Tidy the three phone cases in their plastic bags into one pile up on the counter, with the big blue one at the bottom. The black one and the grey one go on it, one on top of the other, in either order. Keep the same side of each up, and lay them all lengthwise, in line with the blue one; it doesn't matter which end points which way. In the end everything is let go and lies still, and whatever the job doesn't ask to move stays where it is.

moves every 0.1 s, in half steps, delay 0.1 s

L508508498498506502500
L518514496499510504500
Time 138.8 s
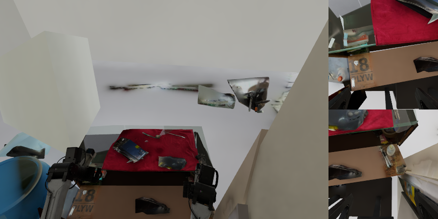C537 R540700347507587548599500487094 L407700369510587548598499482095

L532526495497518507500
L543532493498526509500
L553536488499534513500
L559540487500540516500
L563542488500544516500
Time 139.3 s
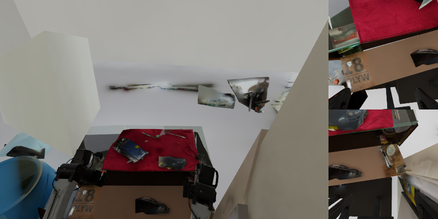C537 R540700347507587548599500487094 L415707367513590541595501469095

L563544490500544518500
L544530494503532514500
L544532496503534514500
L548536496501536514500
L540530495501530512500
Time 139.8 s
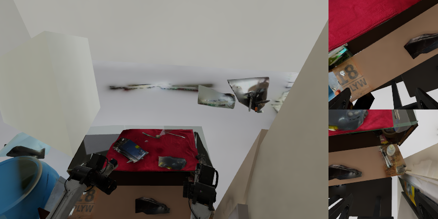C537 R540700347507587548599500487094 L427717365514593535583508444095

L548536494499534513500
L550544495497536513500
L542540497497530513500
L548544496497534513500
L552546495497536515500
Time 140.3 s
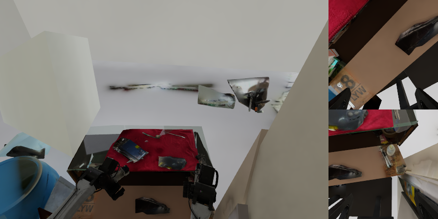C537 R540700347507587548599500487094 L437725363515595528569511428095

L544538494499532513500
L548544494497534513500
L550546495497536515500
L540538495497530513500
L547544492495536513500
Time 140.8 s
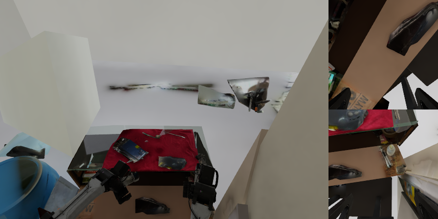C537 R540700347507587548599500487094 L448733361514597522550513414095

L545546492495538515500
L553552490494546518500
L559556489492550518500
L560554493493546516500
L565548496497540513500
